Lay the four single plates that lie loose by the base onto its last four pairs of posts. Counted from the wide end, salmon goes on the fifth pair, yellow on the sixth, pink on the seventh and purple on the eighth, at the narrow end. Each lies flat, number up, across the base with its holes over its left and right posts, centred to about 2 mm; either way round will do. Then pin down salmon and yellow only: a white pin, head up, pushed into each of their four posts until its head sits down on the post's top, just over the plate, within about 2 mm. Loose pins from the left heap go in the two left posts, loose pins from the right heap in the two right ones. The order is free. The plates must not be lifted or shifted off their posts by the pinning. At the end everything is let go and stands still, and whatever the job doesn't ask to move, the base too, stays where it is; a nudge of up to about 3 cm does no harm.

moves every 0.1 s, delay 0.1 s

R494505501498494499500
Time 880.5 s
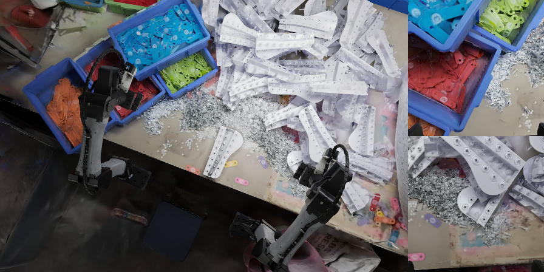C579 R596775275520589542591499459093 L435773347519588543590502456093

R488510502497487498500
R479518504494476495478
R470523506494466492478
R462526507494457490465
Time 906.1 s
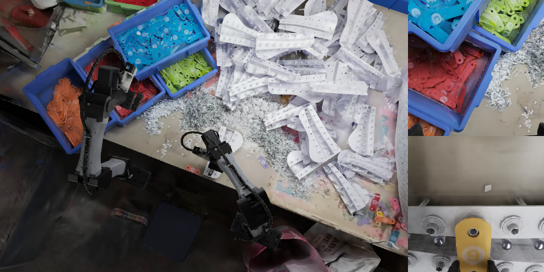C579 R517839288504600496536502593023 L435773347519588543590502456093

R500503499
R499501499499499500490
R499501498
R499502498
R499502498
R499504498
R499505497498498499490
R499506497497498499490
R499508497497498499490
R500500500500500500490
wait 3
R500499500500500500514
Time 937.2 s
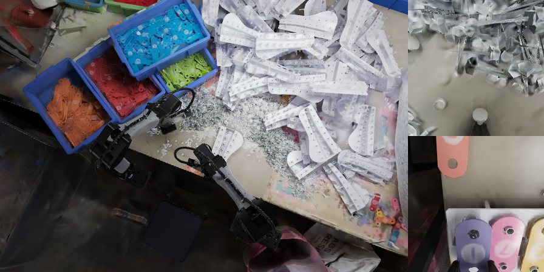C579 R512838276503600497535502594023 L463848332511599503537499407001

L502497502
L502497502
L502497502
L502497503
L503497503
L503497503
L503497503
L503497503
L503497503
R501501500 L503497503
R501502500499500500490 L503497503
R501503499 L503497503
R501503499498500499490 L502498502
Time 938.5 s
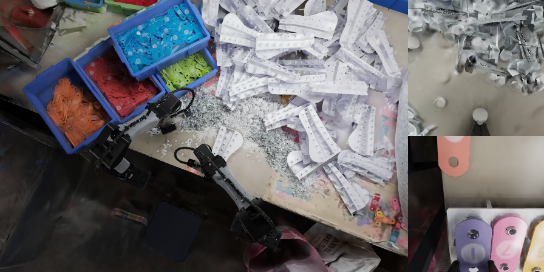C579 R512838276503600496535502594023 L463848332512599504537499407001

R501503499 L501499501
R501503499
R500502499
R499501499
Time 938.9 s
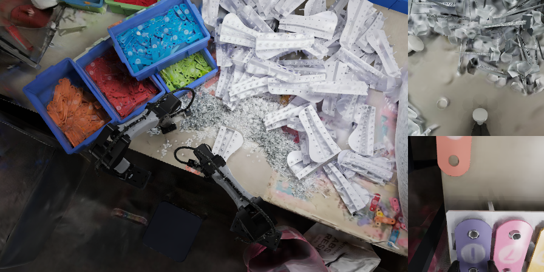C579 R512839276504600495535503594023 L463848332512599504537499407001

R499502498499500499490
R499502498
R499502498
R499501498
R499503497498499499490
R499504497
R500505497
R500507496497500498490
R500508496497500498490
R500500500500500500490
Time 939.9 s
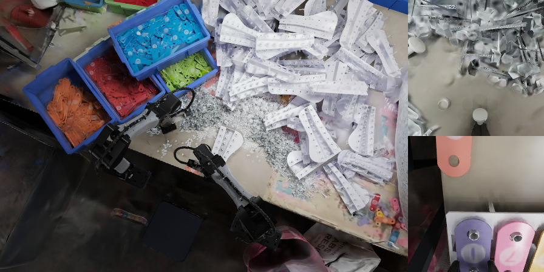C579 R512840276505600495534503594023 L464847332512599504537500407001

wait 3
R500499500500500500514 L500500500500500500518
R500498500500500500508 L500500500500500500518
R499488501501500501505 L501489501501500499513
R498477502502500502500 L503478503
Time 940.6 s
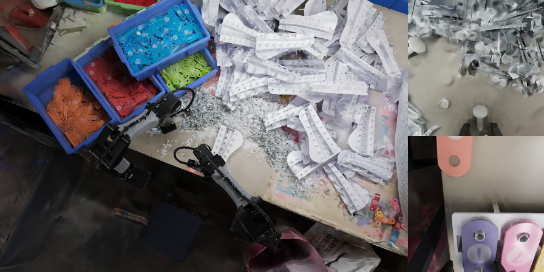C579 R512840276505600495534503594031 L464847332513599505537500407018

R504466502504511502500 L502469495500508501506
R508457503507521503500 L501464487498515505506
R522461501510534504495 L506470466496525508512
R535470501511543504495 L510478450496530510509
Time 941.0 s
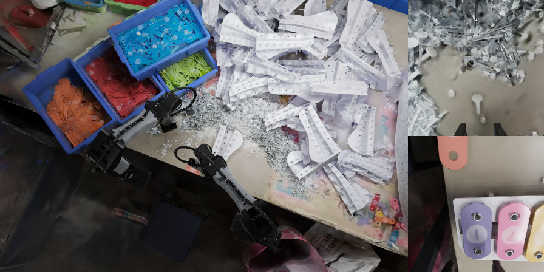C579 R513832276502600499546500589029 L467837330514599505526501404028

R550486497510551502494 L516489434496534512512
R557497495509555501500 L518494428497535512507
R558500497511556502494 L523495428500533511500
R557498500513556502500 L525493431502530509500
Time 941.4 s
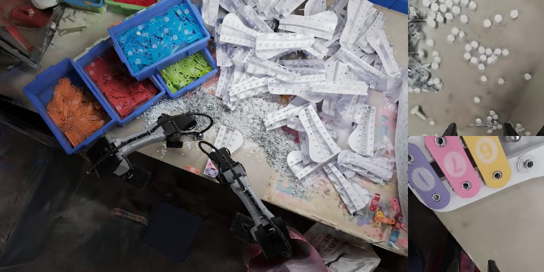C579 R531831272504600504584495555022 L475834307506600499485500401039

R557495503515554502500 L527496438503524507500
R556495504516552502500 L526502444503518506500
R557496504516550501500 L517512462502509506500
R558496503516548501500 L510517476502504506500
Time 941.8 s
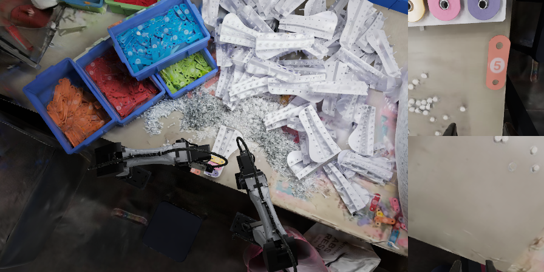C579 R550831270508599511600492503020 L485833285503600499456501410039

R559496504516546500500 L505519491502499505500
R560496505516544499500 L504519498502497503500
R560496505516541498500 L503516500502497502500
R561497505516539498500 L500515500501498503500
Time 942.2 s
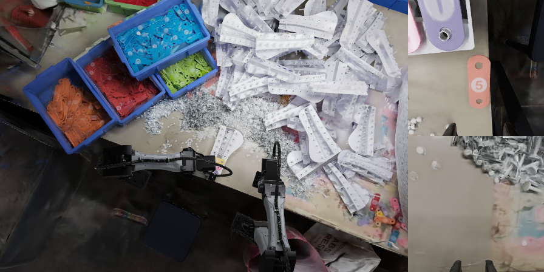C579 R569832269515598516589494456020 L486837282501600500456501410039

R557499505515535497500 L497513501501498504500
R554502506514531496500 L495512501501498504500
R540508507511521497500 L495510502501498504500
R530514507508514497500 L495509502501498504500
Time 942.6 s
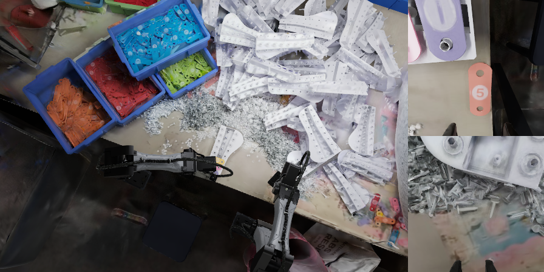C579 R585835267522596519569498428020 L487838282501600500457501410039

R518515507506508498500 L495508502501499504500
R512513508506504498500 L495508502501499504500
R509508508506503498500 L495508502501499504500
R508505508505502498500 L495508502501499504500
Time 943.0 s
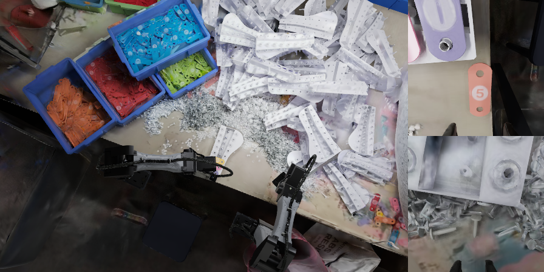C579 R588841266523596517565498424020 L487838282501600500457501410039

R507500508505502498500 L495508502501499504500
R506498508504502498500 L495507502501499504500
R505497506504502498500 L496505501501499503500
R504497505504501499500 L497502501
